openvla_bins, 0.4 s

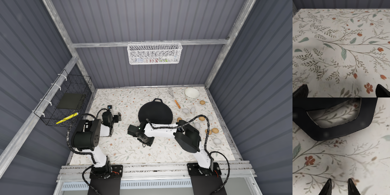R 8 314 864, 13 52 85, 87 34 -34, 23. L -271 134 983, -8 -36 93, 100 -6 6, 93. Camera 890, -2 -64 -77

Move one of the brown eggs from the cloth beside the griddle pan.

140 106 110 128 131 134 62 128 128 128 128 128 128 255
